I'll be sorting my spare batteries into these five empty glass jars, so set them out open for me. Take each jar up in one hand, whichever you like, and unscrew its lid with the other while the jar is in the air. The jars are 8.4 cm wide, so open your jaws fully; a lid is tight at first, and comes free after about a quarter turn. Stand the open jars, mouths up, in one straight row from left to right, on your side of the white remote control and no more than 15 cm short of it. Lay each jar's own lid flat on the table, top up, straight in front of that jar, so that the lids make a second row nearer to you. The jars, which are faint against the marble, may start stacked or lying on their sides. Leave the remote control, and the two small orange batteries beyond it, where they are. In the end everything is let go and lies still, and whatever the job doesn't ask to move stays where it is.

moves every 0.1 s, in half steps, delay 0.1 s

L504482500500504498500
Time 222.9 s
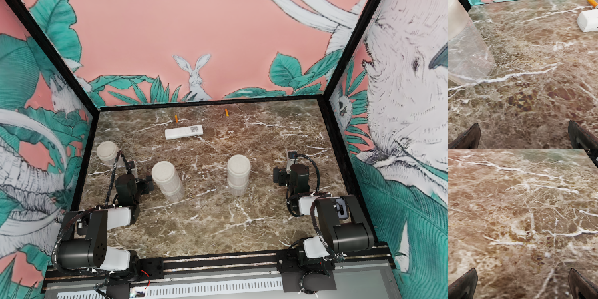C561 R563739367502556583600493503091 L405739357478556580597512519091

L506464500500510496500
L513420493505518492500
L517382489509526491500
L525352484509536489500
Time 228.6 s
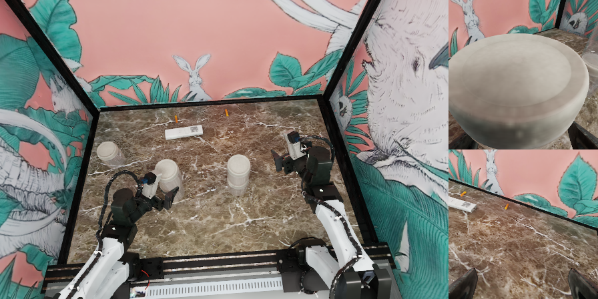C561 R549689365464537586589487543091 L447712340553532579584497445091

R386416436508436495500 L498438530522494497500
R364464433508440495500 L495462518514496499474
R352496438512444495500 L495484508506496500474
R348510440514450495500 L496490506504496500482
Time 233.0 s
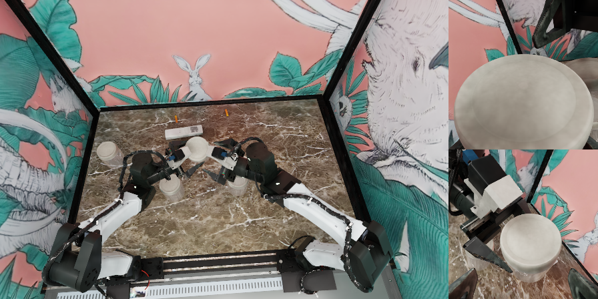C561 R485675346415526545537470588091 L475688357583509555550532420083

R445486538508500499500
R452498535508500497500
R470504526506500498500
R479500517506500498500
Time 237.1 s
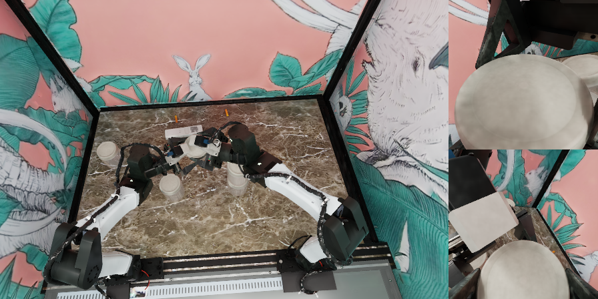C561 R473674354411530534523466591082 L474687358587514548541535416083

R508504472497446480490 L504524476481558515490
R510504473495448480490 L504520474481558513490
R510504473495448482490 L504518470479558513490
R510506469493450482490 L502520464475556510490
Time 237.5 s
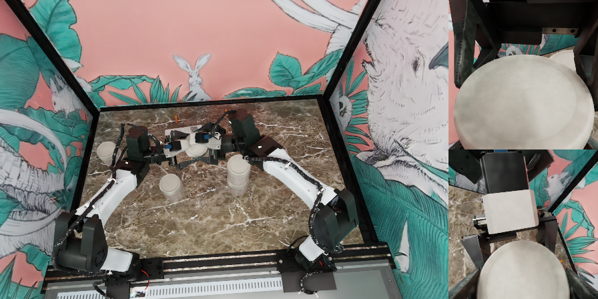C561 R473673355408537515500462593082 L474686359594522527518538409083

R512510467491452483490 L503520458471554508490
R513510461489456483490 L501520454470546504490
R513508459489460485490 L499518450468542502490
R513502459489466487490 L497518450466534500490
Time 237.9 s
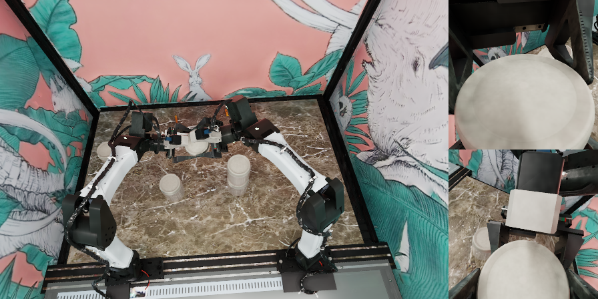C561 R474673356410544499480462590082 L474686361595531509496539408083

R515496461489470491490 L497516454466530498490
R515492461482474493490 L497518456464524496490
R515488463478478495490 L497518460464520496490
R514484465476482494490 L497518462464516498490
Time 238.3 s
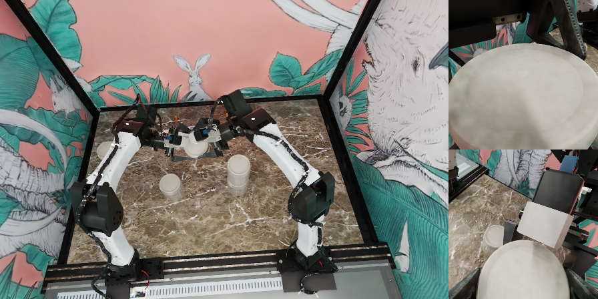C561 R474673354414549488467464587082 L474688360593536498483539409083

R514484467474484496490 L498516466464514498490
R514488467488488495490 L498514470466510496490
R512490467504492498490 L498514472466506496490
R512490469512494501490 L498514472464504496490
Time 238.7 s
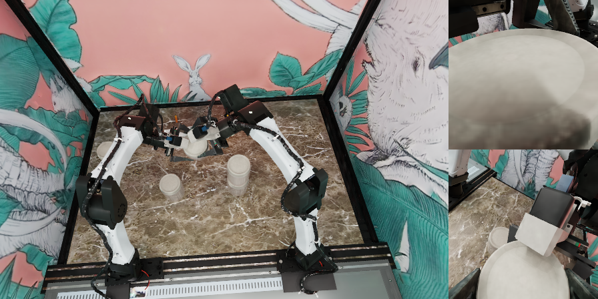C561 R473672353415550482462466586082 L474689360592538492477539411083

R514488475518498501490 L498510474464502496490
R509482481514498501490 L505508484476502496490
R505486486506500500490 L512502495488504495490
R505488488 L511502493488504495490
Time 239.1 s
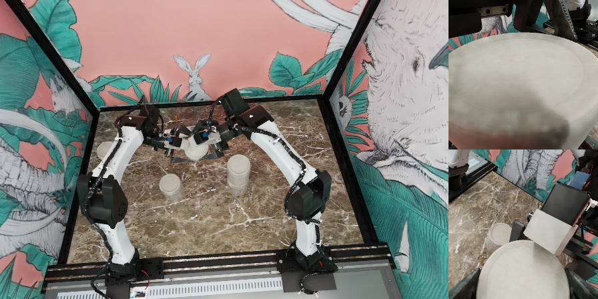C561 R474674352416552485461461583082 L474690360592538492476539411083

R507490486 L509502489482502495490
R507490482 L503504484476502494490
R509490481494498498490 L501504482474502496490
R509490481494498498490 L501504478472502496490
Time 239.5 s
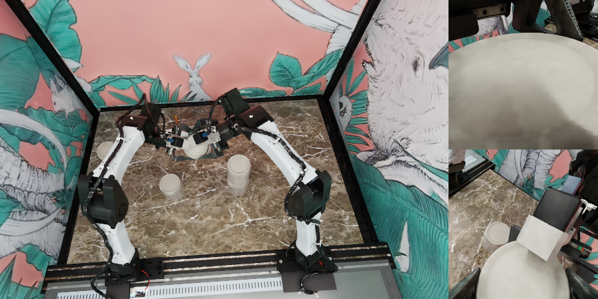C561 R474674353415552486462459583082 L475690361592538493475544414083

R509490481494498498490 L501504478470502496490
R507490480494498498490 L501504478470502496490
R507490480494498498490 L501504478470502496490
R507490480494498498490 L501506478470502496490
R509490481494498498490 L501506478470500496490
R509490481494498498490 L502506476468502496490
R509490483 L502506476468502496490
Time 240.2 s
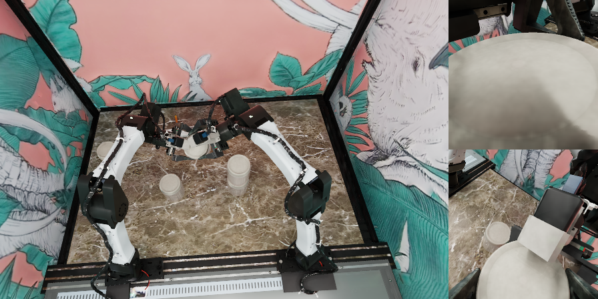C561 R474674353416552486461459583082 L475690362592539494475545414083

R507490482 L502506476468502496490
R507488482 L502506476468502496490
R507488482 L502506476468502496490
R507488482 L502506476468502496490
R507488484 L502506476468502496490
R509488485 L502506476468502496490
R507490486 L502506476470500496490
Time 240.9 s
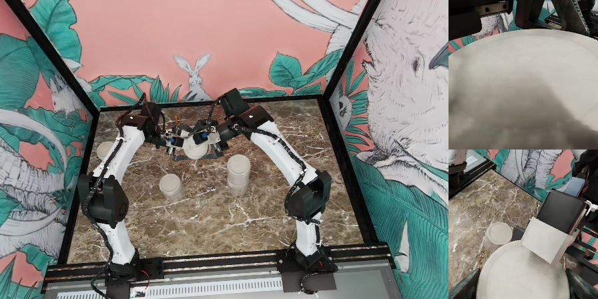C561 R474674353416552486461460583082 L475690362592539493475545414083

R505490486 L500504474472500494490
R505488488 L500500476476500494490
R505488488 L500500476476500494490
R505488488 L500500476476500494490
R505488488 L500500476476500494490
R505488488 L500500476476500494490
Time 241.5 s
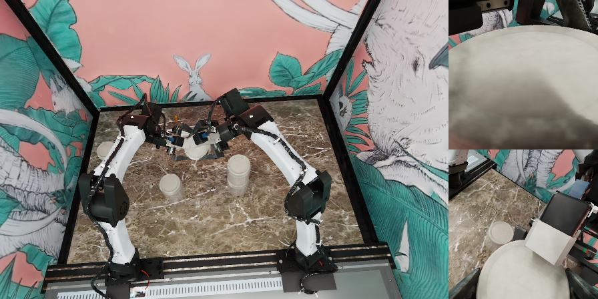C561 R474674352416553486461461583082 L475691362592539492475543413083

R505488488 L499502478478500497490
R505488488 L499504482482500497490
R503488490 L499504488486500499490
R503488492 L499506492490500499490
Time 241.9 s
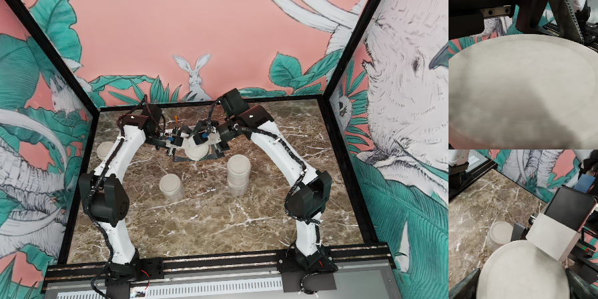C561 R474674352417553485461462583082 L475690360593536490475538411083

R501488492 L498504494492500499490
R500490494 L498504494494500500490
R500490494 L498502496
R500490494 L498502496
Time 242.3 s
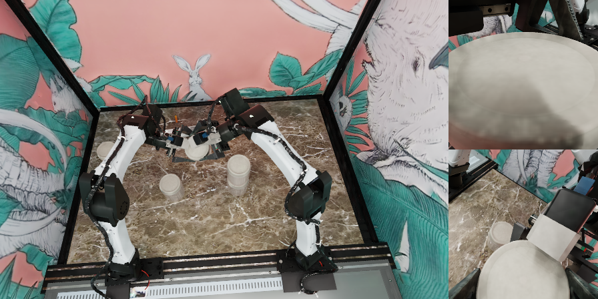C561 R474674352417553485460462584082 L475690359593536489475537410083

R516484499 L484504499492498501490
R532480504500498506490 L468506504490496501490
R565476518498500506490 L453512515490496505490
R592476528496504506490 L442516528493496510490
R624488532490512505490 L479534541493492514490
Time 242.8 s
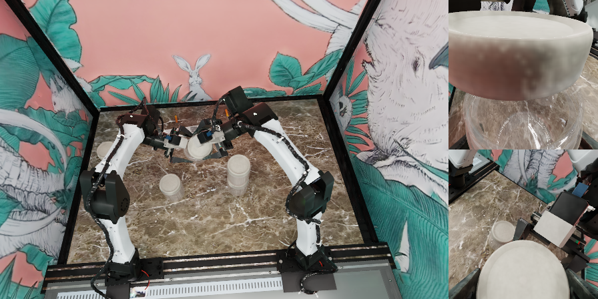C561 R479672353416552485461461583082 L472692361593536489477531408083

R639504525482516505490 L521556544491490519490
R649522520476522506490 L565570552488482523490
R649530522473526508490 L590582564484476525490
R645542526473528510490 L595586581485464521490
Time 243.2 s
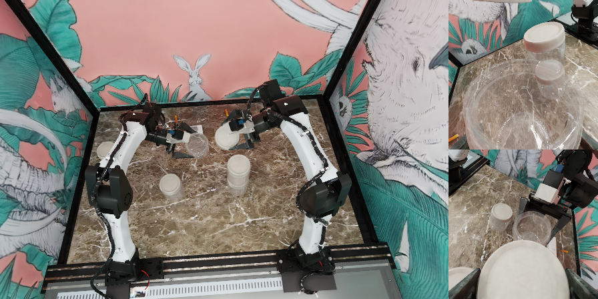C561 R502671361414550494473465590082 L475698367592539491479526406083

R636546529473530512490 L592580598487454517490
R608564527477528514490 L587574610489446507490
R584580526481530515490 L588564620492442499490
R549604515483528513490 L592554620493442487490
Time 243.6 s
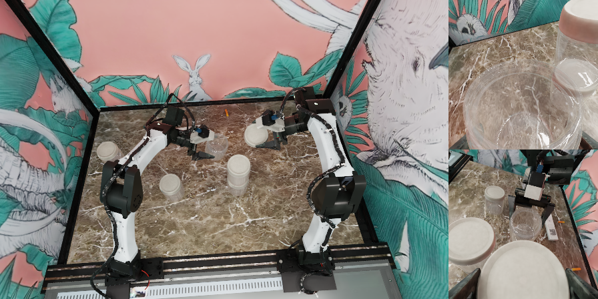C561 R525680367412547505493476597082 L491711374590544498492512401083

R525616514485528511490 L594544623495442478490
R515630517487532509490 L586512616500450468490
R516638525488536505490 L581480610507456462490
R516648529486540505490 L558460588510466469490
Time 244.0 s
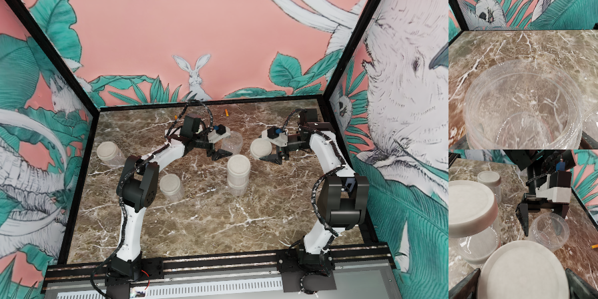C561 R529701365412545511506488599082 L506725384592538509511497401083

R520652535486542505490 L539448573514472475490
R520648535488540505490 L522434564519478481490
R522642538490540505490 L512430559525480486490
R517616539496532504490 L508436555527482490490
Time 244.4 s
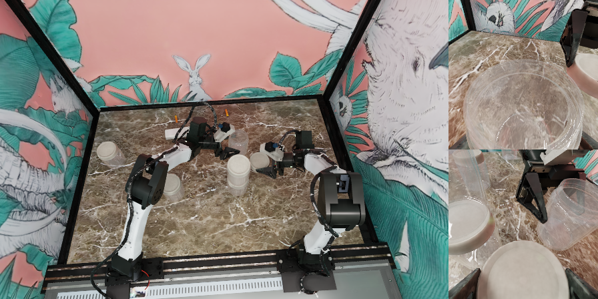C561 R530724365413545521523499597082 L511727387594531513518488402083

R515590539502524502490 L507444549527484492490
R510554535504514500490 L505448546528484494490
R505538522502508500490 L505448546528484494490
R503530508498506500490 L505450546528484496490
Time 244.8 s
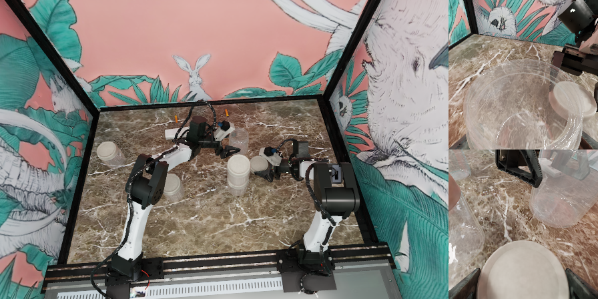C561 R531736368414543528531500595082 L512726388594530514518487403083

R504528502496506500490 L505450544528484496490
R506528498494506500490 L505452544528486496490
R506530496492506499490 L505452544528484496490
R507532492490504497490 L505450544528484496490
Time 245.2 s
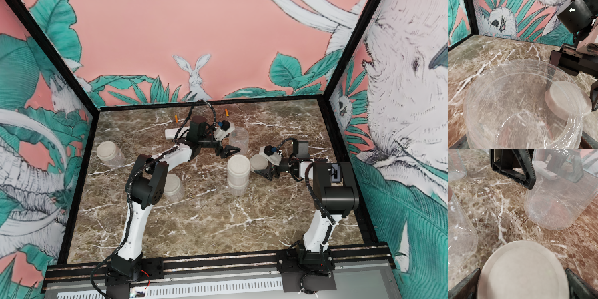C561 R531736370414542530532498595082 L512726388594530514518487403083

R507532492490504497490 L505452544528484496490
R507532492490504497490 L505450544528486496490
R507532492490504497490 L505450544528486496490
R507532492490504497490 L505450546528484496490
R507532490490504497490 L505450546526484496490
R507528492492504497490 L505450546526484496490
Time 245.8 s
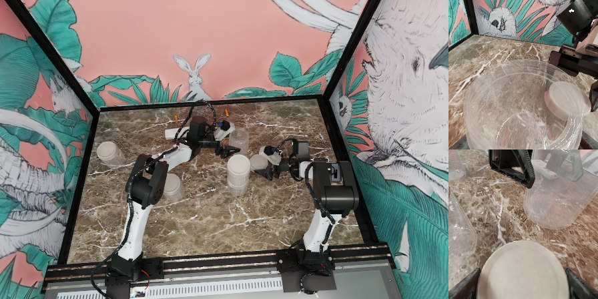C561 R531737370415543530533499594082 L512726388594530514518487403083

R504518494494504500490 L505452544528484496490
R504510496 L505450546528486496490
R504510498 L505452546528486496490
R502510498 L505452546528484496490
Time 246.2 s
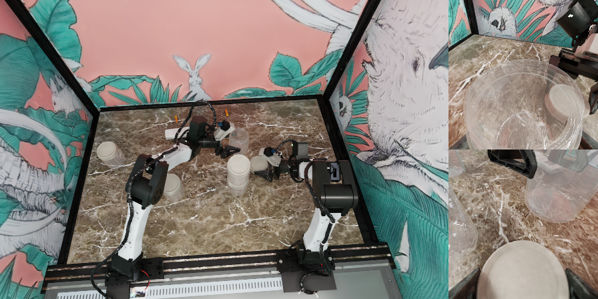C561 R531739369415544530533501594082 L512726388594530514518487403083

R502508498 L503454544526484496490
R502508498 L503454544526484496490
R502510498 L503454544526486496490
R502510498 L503454544526486496490
R502508498 L503454544526484496490
R502510496 L503454544526486496490
R502508496 L503454544526486496490
R504508498 L503454544526486496490
R504508498 L503454544526486496490
R504508498 L503454544526486496490
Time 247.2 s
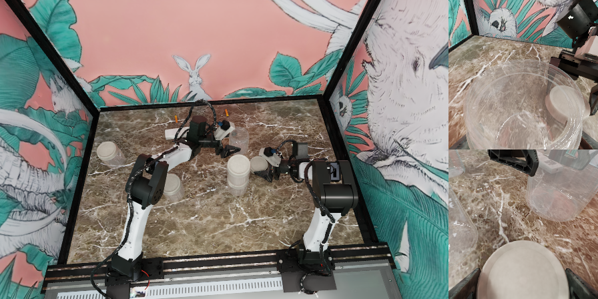C561 R531739369415544530534501594082 L512725389595529514519488402083

R502508498 L503458540526486496490
R502508498 L502468532522488497490
R502508498 L501480522514490499490
R502508498 L501484516510494499490
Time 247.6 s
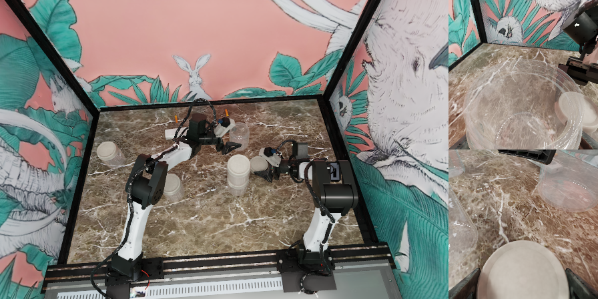C561 R531739369415544530534501594082 L512722392594527520522494403083

R502508498 L501484512510494499490
R502508498 L501482512510496499490
R500506498 L501484512510496499490
L501484512510496499490
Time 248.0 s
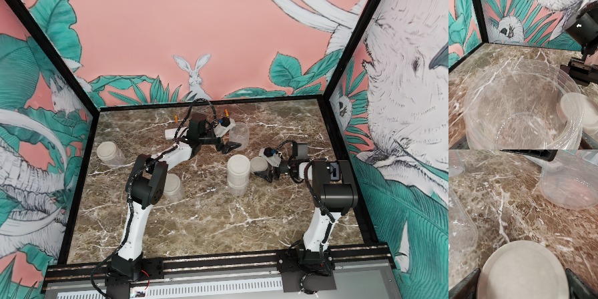C561 R531740369415544530534501594082 L512722393594528520523494403083

L501484510510496499490
L501484510510496499490
L501484510510496499490
R500498504504498500490 L501488510508496499490
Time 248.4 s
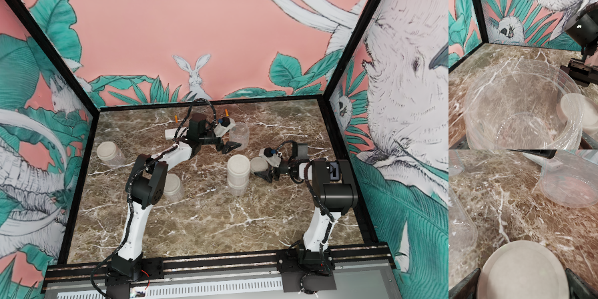C561 R531740369415544530534502594082 L512722393594527521523495403083

R499494508508496501490 L502494506506498498490
R500510504506496498490 L502494506
R500524500504498498490 L502494506
R500528500 L502494506
R500528500 L502494504
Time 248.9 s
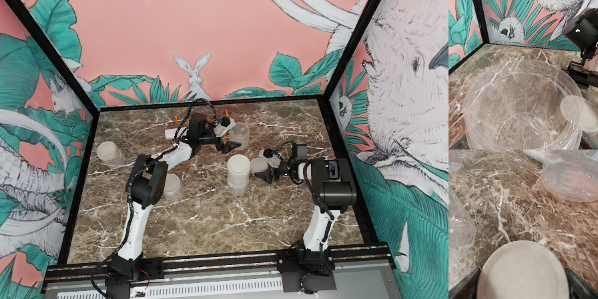C561 R531743369415544530534502594082 L512722393594527521523495403083

R500520504 L502494506
R500512506 L502494506
R502512504 L502494504
R502512504 L502494506
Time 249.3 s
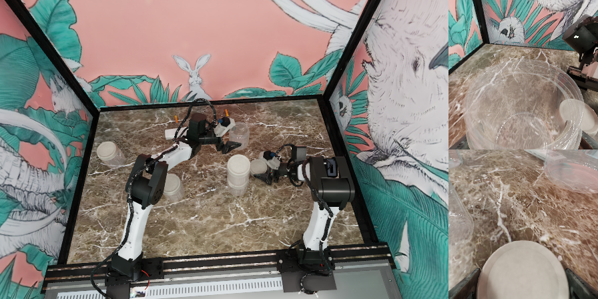C561 R531745369415543530533501594082 L512722393594527521523495403083

R502510504500500498514 L502494506
R504506506498502498509 L502494504
R504506506498502498508 L502494506
R501500508 L502494506
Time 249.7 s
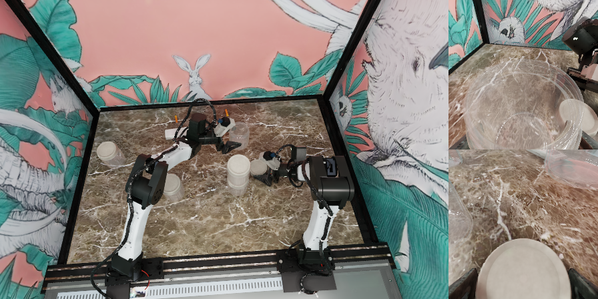C561 R532746369415543530534501594089 L512722393594527521523495403083

R506482506 L502494506
R512466507 L502494506
R514430507502500500500 L520494505506498498490
R516396505506498502500 L538496507506498496490
R524390498502508500500 L571506515510496497490
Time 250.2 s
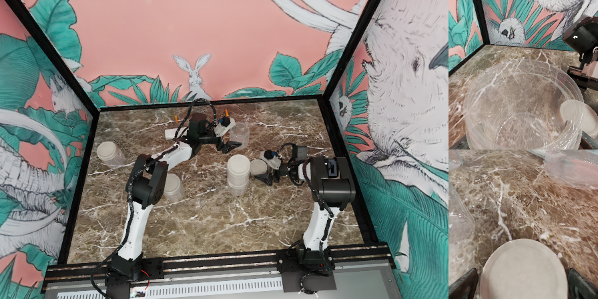C561 R532743369415544529534503594089 L513721393594527521523496403083

R531404484494516498500 L597516521510494497490
R545416483492536497500 L587530522510492497490
R559424490494556498500 L565540520506490498490
R574426499494576498500 L527544518502490500490
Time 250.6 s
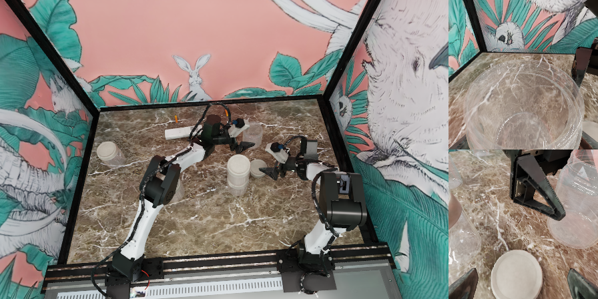C561 R538727368419544539544500590089 L528725394595524521522501402083

R583420514498588498500 L507540518502490500490
R587426516494596498500 L491532521502490498490
R590436510488600497500 L489526517504492498490
R595426514490602497500 L489518515504494496490
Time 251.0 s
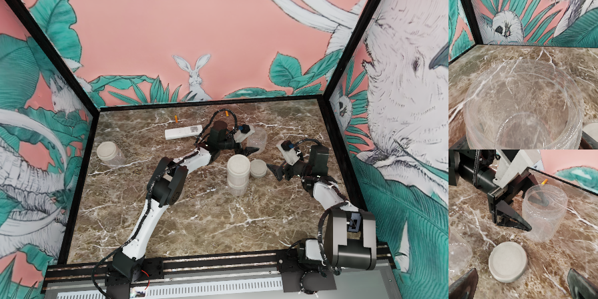C561 R548717366442548566575501566089 L532733394594526522523501403083

R599414517494604498500 L489516513504494498490
R593428514494598498500 L489510513502494498490
R591438514496590498500 L489506511
R576458509498570498500 L487514507496496502514
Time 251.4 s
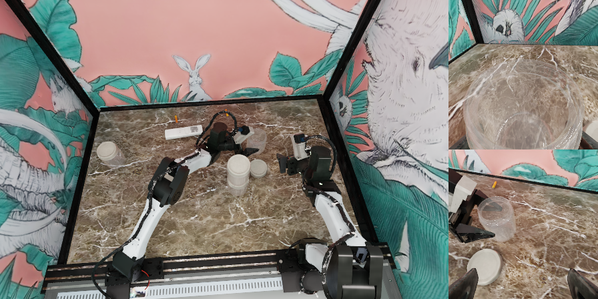C561 R559707368477552582596501526089 L532735394594525523523501403083

R560472504500554498500 L486526503492498505507
R540472503504534498500 L486526503492498505506
R524464506508522497500 L486528501490498505500
R516460507512512497500 L470518498492498505500
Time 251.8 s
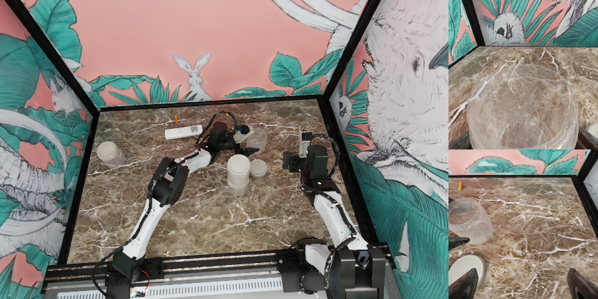C561 R566708368497557582600501503089 L532734395594523523524503403089

R509456509512508497500 L454504495494498504500
R505456510514504499500 L425498487494498506500
R505456510514504499500 L405486478494498506500
R503456510514504499500 L391460475494500506500
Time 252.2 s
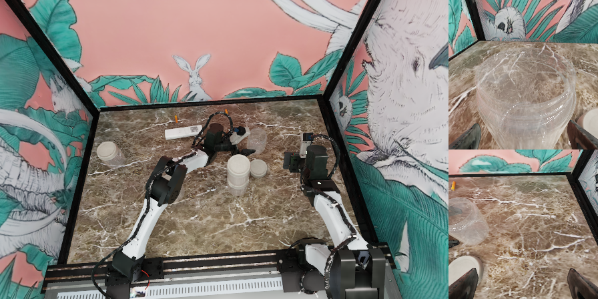C561 R567708367500557582600500500089 L526737394594526523524500403089

R503456510514502499500 L388444472493500508500
R503456510514502497500 L377426474493500512500
R503454510514502497500 L370422471491500515500
R503454510514502497500 L358426464489498517500
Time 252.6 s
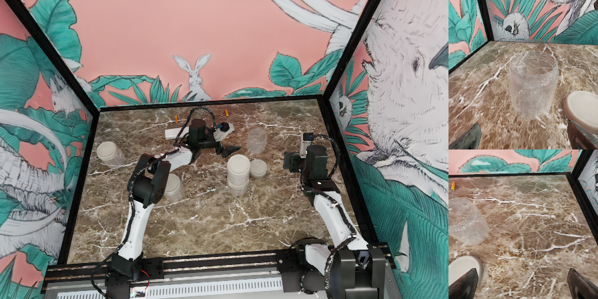C561 R567708367500557582600500500090 L509725394593527526527501404089

R503456510514502497500 L351438456485498519500
R503456510514502497500 L346460439481498521500
R503456510514502497500 L347476425477500520500
R503456510514502497500 L348490406473500518500
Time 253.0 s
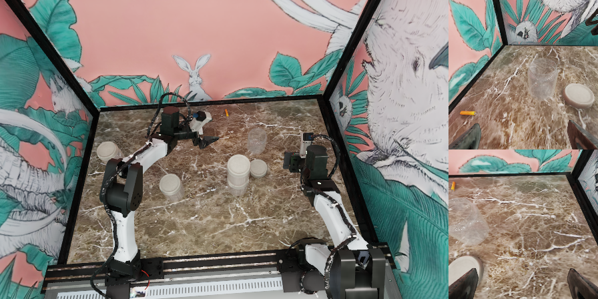C561 R567708367500557582600500500090 L486708393590530532531507405089

R503454510514502497500 L351496394471502514500
R503456510512502499500 L356506374471500510500
R501466508510502499500 L363510362472500506500
R500478506506500498500 L376524343472500500500
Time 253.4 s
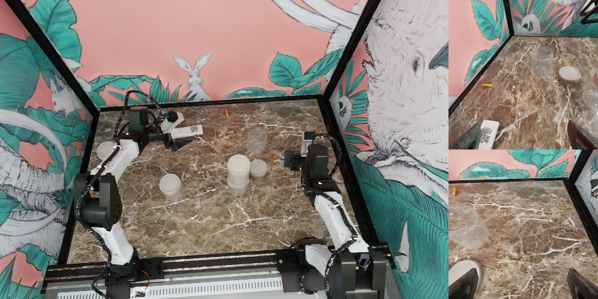C561 R568705368501555584600500499090 L460700385586537536536507407089

R500484504 L387528336474500494500
R500484504 L406546325475498488500
R500484504 L420556320477496484500
R500484504 L442574316481494479500
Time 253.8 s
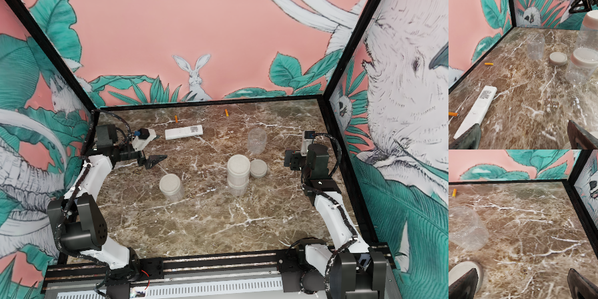C561 R568705368501554584600500499090 L439701366583538541542505409089

R500486504 L458582319486492475500
R500490502 L479598334494490476500
R500494500 L492606353504488476500
L510604382502490476500
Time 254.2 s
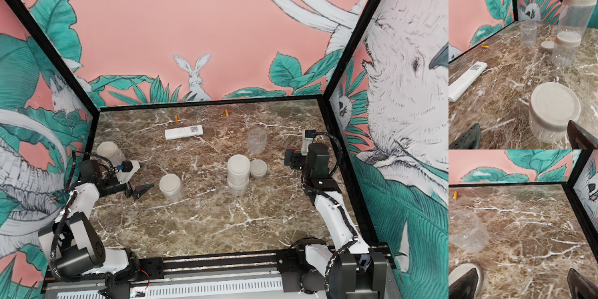C561 R568703369501553585600500499090 L428714343581534548550502414089

L522596409500490476500
L532564448501496482500
L536540470499500484500
L531514490497500486500
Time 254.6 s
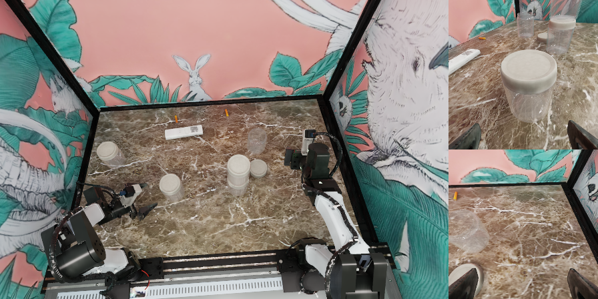C561 R568703369501553585600500499090 L429728332579529554555505417089

L524502494493500483500
L521504483487500481500
L520506475483500481500
L522512467479502481500
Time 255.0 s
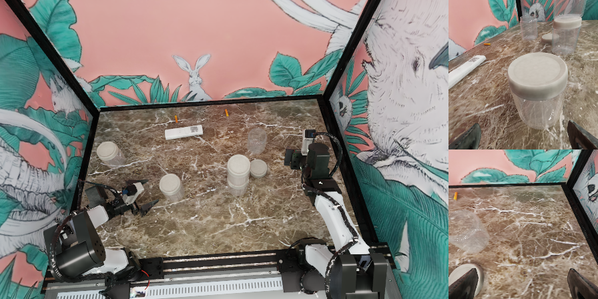C561 R568703369501553585600500499090 L429727336578527556555512417089

L525514464477502480500
L525514462477502480500
L525514462477502480500
L525516462477502480500
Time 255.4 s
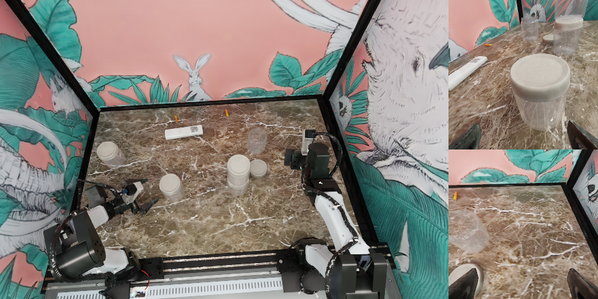C561 R568703369501553585600500499090 L429727337578526557555512418089

L525516462477502480500
L525516460479502481500
L525516460477502480500
L525516460477502480500
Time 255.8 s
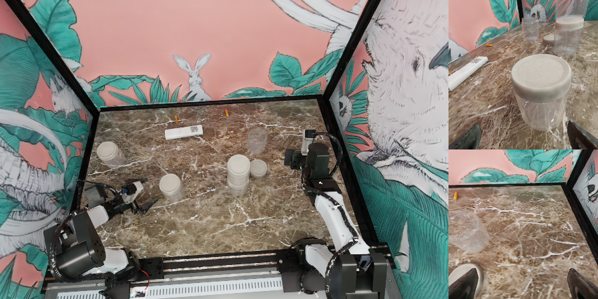C561 R568703369501553585600499499090 L429727337578526557556513418089

L527518458477502480500
L527518458477502480500
L527518458477502480500
L525518458477504480500
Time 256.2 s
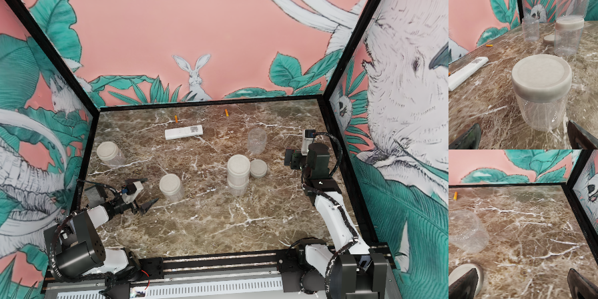C561 R568703369501553585600499499090 L429727337578526557556513418089

L525518458477504480500
L525516458477504480500
L525516460477502482500
L525516462477502482500
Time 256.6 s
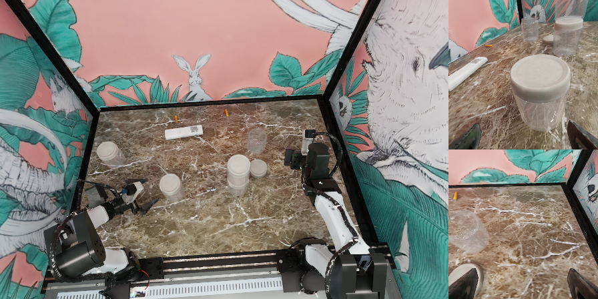C561 R568703369501553585600499499090 L429727337578526557555512418089

L523516461477502482500
L523516461477502482500
L523516461477502482500
L523516461477502482500
L523516461477502482500
L523516461477502482500
L523516461479502483500
L518512469481502485500
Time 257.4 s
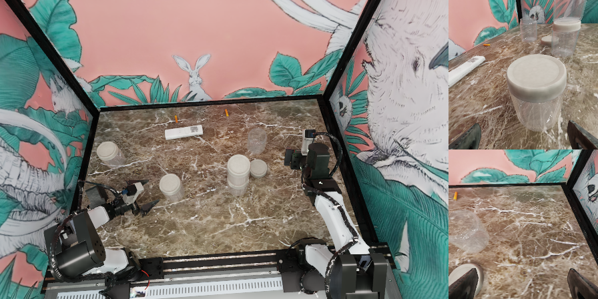C561 R568703369501553585600499499090 L430727335579525555555508417089

L511506481487500489500
L507504488490500493500
L507504488492500493500
L507504488492500495500
